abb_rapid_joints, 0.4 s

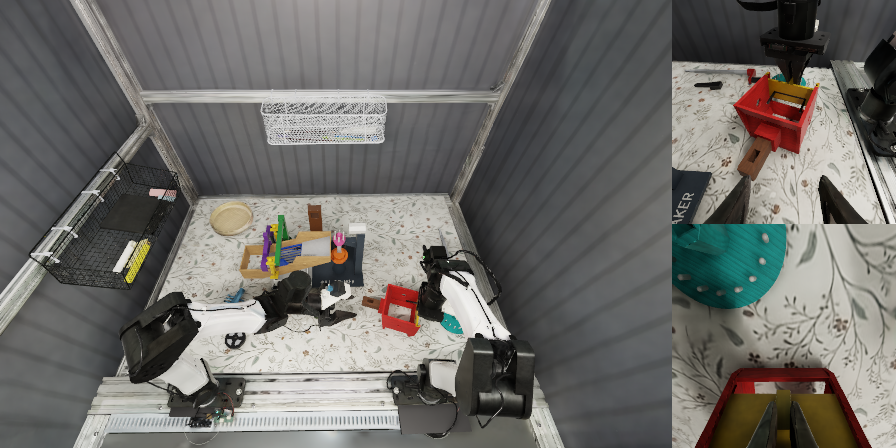R joints -6 72 48 -66 1 104, 187 -319 85, -1 -1 -100, -95 31 1, 10. L joints -54 94 40 30 29 12, 188 -95 140, 8 -94 -34, -100 -8 -1, 47. Camera -119 -55 894, 63 0 -78, -1 -100 -1
T_ROB_R: MoveAbsJ [-5.5,72.2,48.4,-66.0,1.1,104.3], vmax, fine, tool0;
T_ROB_R: g_MoveTo 9.7;
T_ROB_L: MoveAbsJ [-53.9,93.5,40.5,29.5,29.0,11.8], vmax, fine, tool0;
T_ROB_L: g_MoveTo 46.7;

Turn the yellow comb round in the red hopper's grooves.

T_ROB_R: MoveAbsJ [-5.6,73.3,45.6,-62.1,1.2,104.1], vmax, fine, tool0;
T_ROB_R: g_MoveTo 0.0;
T_ROB_L: g_MoveTo 46.4;
